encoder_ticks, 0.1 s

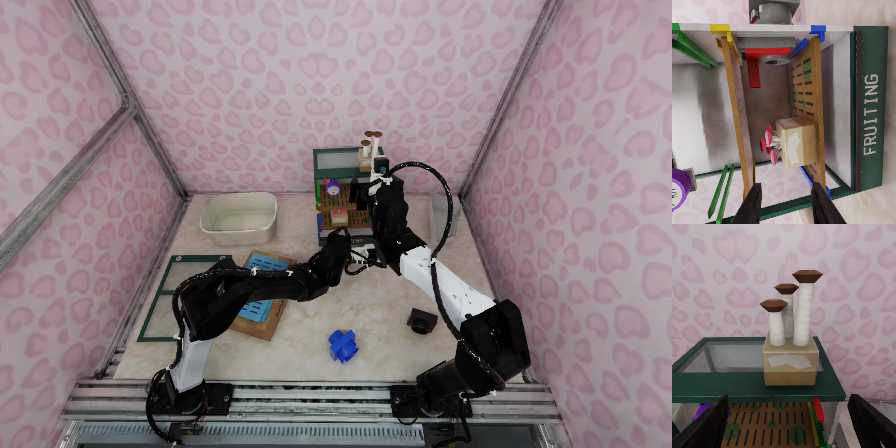R joints 26 83 66 17 21 0, 456 -154 359, 100 8 -1, 8 -100 0, 87. L joints -54 119 75 27 -41 80, 423 -80 155, 95 -18 -24, -23 6 -97, 36. Camera -145 -62 880, 64 0 -77, 1 -100 0
2340,2997,2801,2246,2284,2046,87,1437,3402,2903,2353,1583,2954,36

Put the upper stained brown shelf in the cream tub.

2340,2997,2801,2246,2284,2046,88,1437,3472,2961,2540,1557,3055,35
